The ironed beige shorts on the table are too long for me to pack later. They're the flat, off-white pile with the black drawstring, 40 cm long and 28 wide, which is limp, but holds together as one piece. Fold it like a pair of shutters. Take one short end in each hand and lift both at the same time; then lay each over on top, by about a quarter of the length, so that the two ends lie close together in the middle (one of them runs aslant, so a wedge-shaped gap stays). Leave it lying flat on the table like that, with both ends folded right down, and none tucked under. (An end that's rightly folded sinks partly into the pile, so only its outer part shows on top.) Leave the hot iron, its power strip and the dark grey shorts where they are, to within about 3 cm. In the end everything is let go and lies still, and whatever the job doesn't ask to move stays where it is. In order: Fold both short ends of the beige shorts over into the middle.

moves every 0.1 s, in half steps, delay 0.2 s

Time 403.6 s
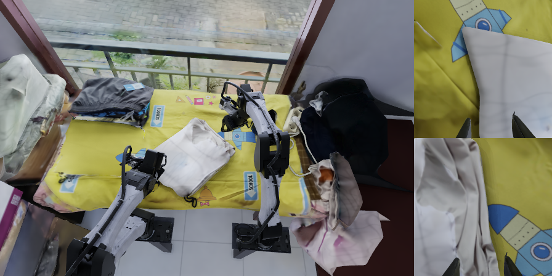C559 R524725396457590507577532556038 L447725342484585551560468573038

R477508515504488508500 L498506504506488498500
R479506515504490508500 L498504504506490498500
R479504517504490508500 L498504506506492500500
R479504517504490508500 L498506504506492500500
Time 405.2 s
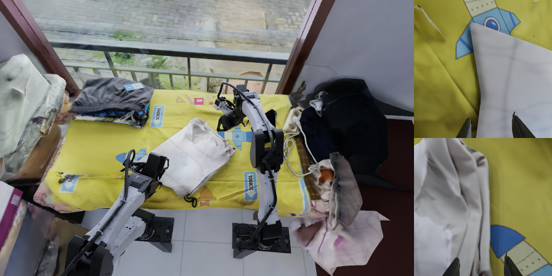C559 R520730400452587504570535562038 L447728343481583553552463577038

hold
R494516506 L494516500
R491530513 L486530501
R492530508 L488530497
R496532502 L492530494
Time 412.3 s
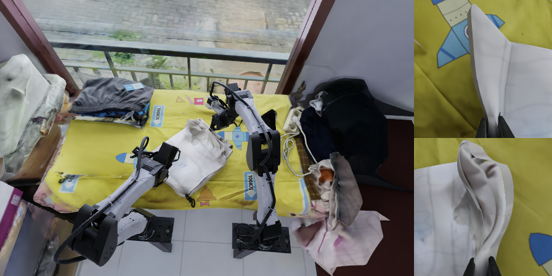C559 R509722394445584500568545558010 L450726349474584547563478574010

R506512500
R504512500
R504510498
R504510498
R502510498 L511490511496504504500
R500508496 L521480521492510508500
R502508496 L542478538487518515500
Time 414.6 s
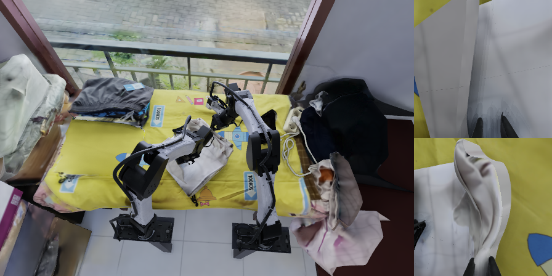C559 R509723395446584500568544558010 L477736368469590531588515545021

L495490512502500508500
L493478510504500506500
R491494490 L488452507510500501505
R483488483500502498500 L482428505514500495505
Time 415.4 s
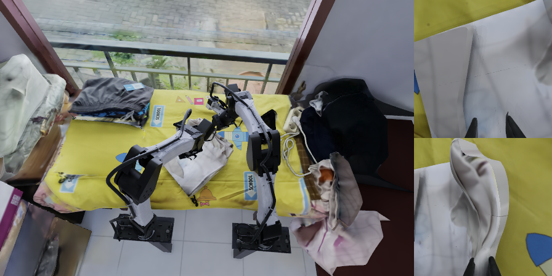C559 R509724394447585501570543558010 L479726369475590536589507545029

R439472445502502492500 L418444474512486497507
R439484447505504488500 L406462463508484500507
R443490449509504483500 L403476457504486502500
R449502453513504479500 L403480457502486502507
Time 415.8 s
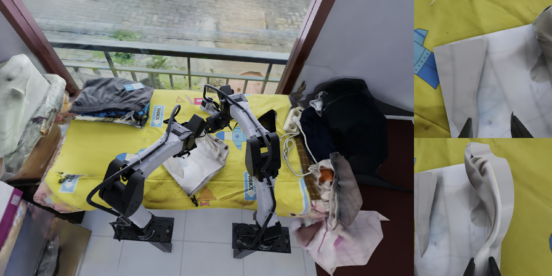C559 R500719387448586503571541558010 L471714365479589540587498550038

R458510462517506475500 L403486455502486502507
R468510470520508471500 L403490453502486502500
R473516475524508471500 L403494451502488502508
R479520477526506470500 L403498449502488502508
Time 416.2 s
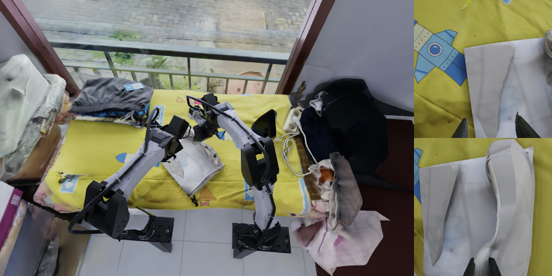C559 R489722378456589506573533560010 L459709359481589542582491556044

R483520481528506470500 L407502449500490502500
R487524485528506468500 L419506454498492502500
R491524488528504470500 L434512462498494504500
R496520492527504474500 L446516467496496504500
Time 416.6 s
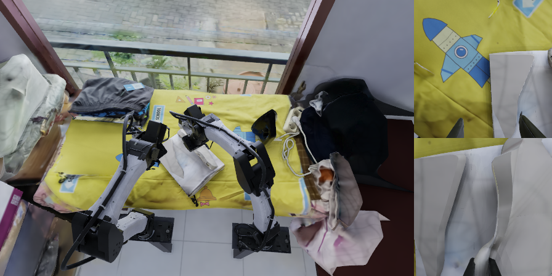C559 R483729372468593515577517561010 L446705352482588545577484562051

R504506500519504481500 L461520474494498506500
R504504500515504485500 L471520482492498506500
R502508498513502487500 L477522485490498509500
R500512496513502487500 L477522485492498508500
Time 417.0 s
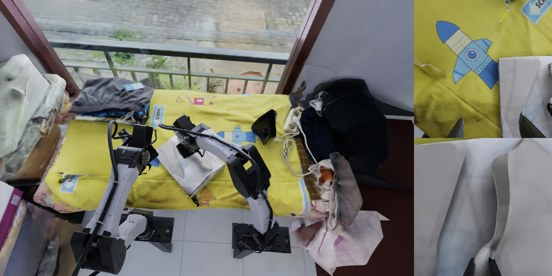C559 R481733371478594524579503561010 L442704350483587546576482562051

R500512494509502489500 L477522487492496508500
R500512496507502490500 L477522487492496508500
R500512496506500492500 L481514491496496508500
R498514494506500492500 L486508495498496508500
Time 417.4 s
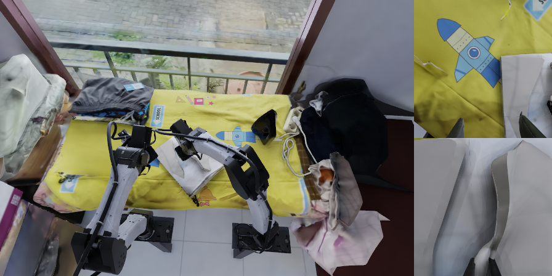C559 R481735371483594530579495561010 L441706349483588544577484562051

R498518494506500492500 L488502497500496506500
R498518494506500492500 L490498501
R500516494 L494498500
R500512494
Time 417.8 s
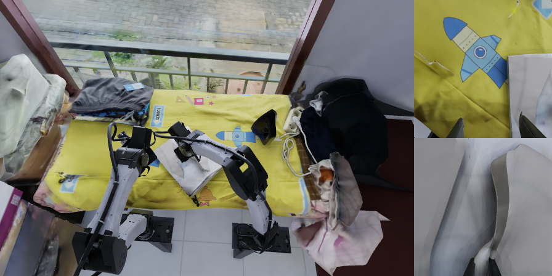C559 R480736371486593533579490560010 L440707348480588543576487563051

R500510494
R500510494
R500510494
R500508494
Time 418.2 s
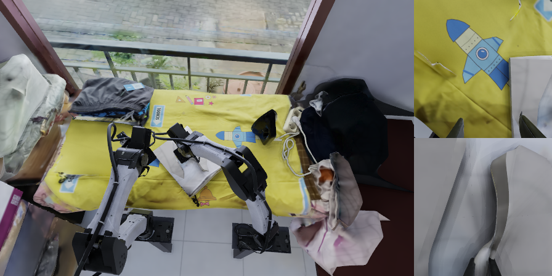C559 R480737371487593534579489560010 L439707348479588543576487564051

R500508496
R500506496
R500506496
R500506496
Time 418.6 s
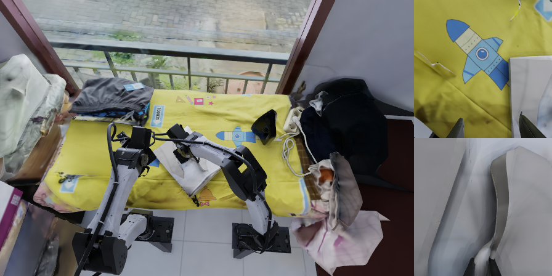C559 R480737370488593535579488560010 L439707348479588543576487564051

R500504496
R500504496
R500504496
R500504496
R500504496
R500504496
R500504496
R500504496
R500502496
R500502496
hold
R498502496498500502514
R496502494498500502509
R498498494500500500507
R500492500
R500478500502504498500
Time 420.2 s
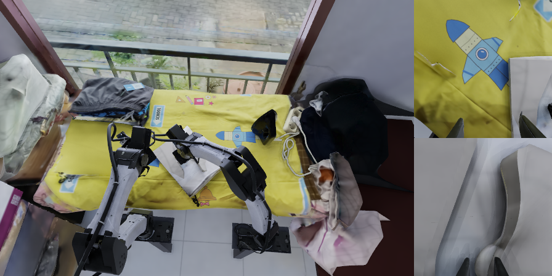C559 R479738369485593532579491561020 L439707348479588543576487564051

R496464502502504500500
R498430504496504506505
R497402512495504514505
R514380537501502522510
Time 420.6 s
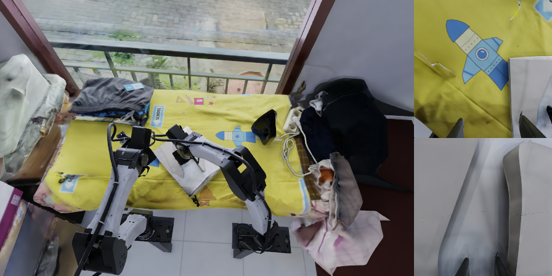C559 R480737366487595528578493562023 L439707348479588543576487564051

R524354571514504529507
R526366575521504525510
R538354576527502523507
R530378564527500517500
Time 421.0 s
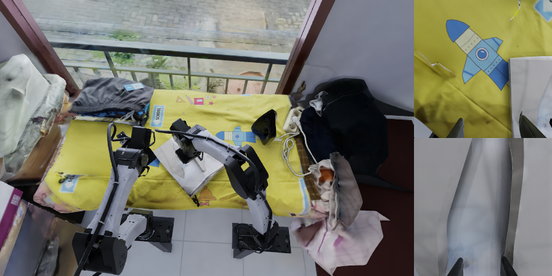C559 R484731365482597514579506561035 L439707348479588543576487564051

R542366568527500519500
R554352569527498521507
R544362564529498518507
R550354567531498520500
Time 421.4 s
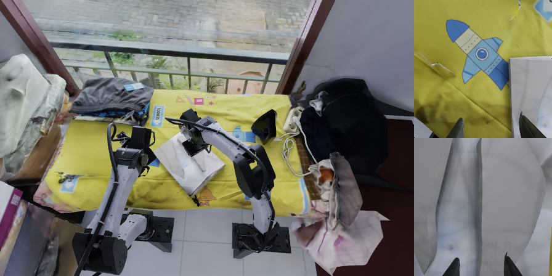C559 R491725369478597512579510560041 L439707348479588543576487564051

R559354561527496519508
R549372555527498517508
R557366559531498518500
R553372547529496514500
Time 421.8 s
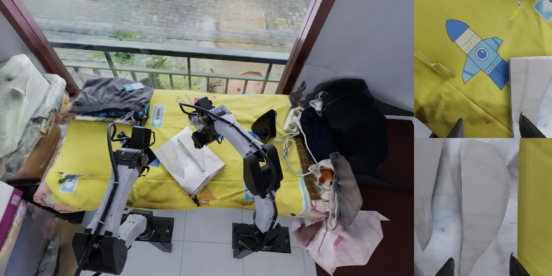C559 R500715375472595512579516560051 L439707348479588543576487564051

R557372549531496514500
R538388544533498512500
R524406533531498508500
R513414525530498504500
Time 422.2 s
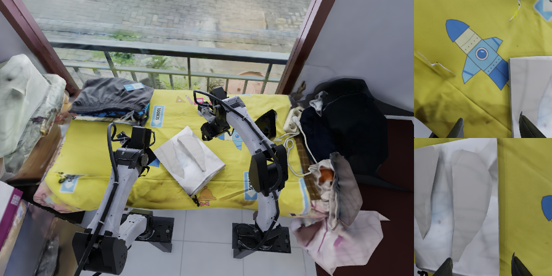C559 R506709378466593511577521560051 L439707348479588543576487564051

R513414525530500502500
R514416527530502502500
R516416527530502502500
R515426523526502501500
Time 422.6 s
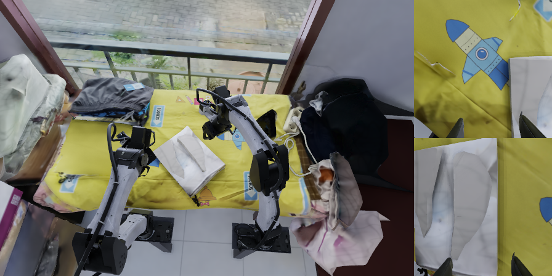C559 R506707378464593511576522562051 L439707348479588543576487564051

R515450519520502499500
R511482511510502497500
R506504506
R502508504
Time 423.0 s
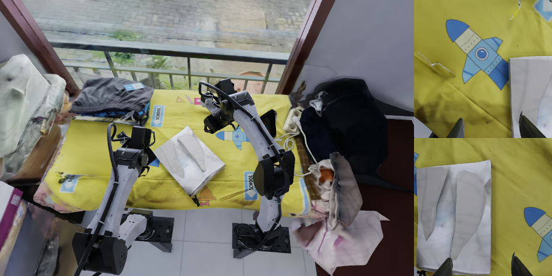C559 R508697381463590522576515564051 L439707348479588543576487564051

R500508502
R500506500
R500506500
R500506498
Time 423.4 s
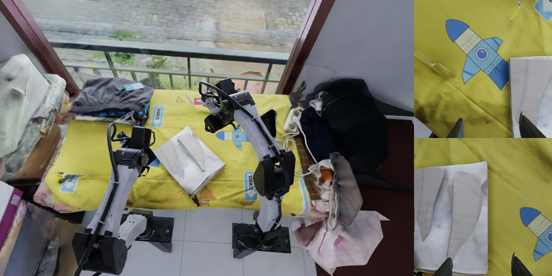C559 R508697381464590523576514564052 L439707348479588543576487564052

R500506498
R500506498
R500506498
R500506498
R498506498
R500506498
R498506498
R498504498
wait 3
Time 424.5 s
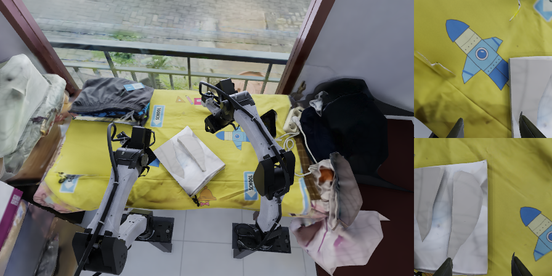C559 R508698381464590523576514563052 L439707348479588543576487564052

hold
hold
hold
hold
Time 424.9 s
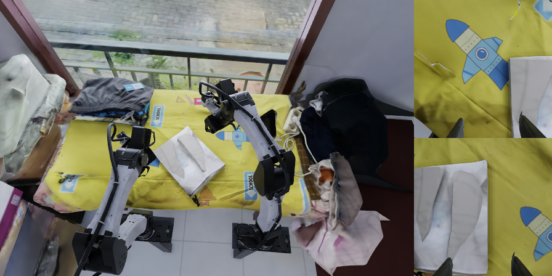C559 R508698381464590523576514563052 L439707348479588543576487564052

done
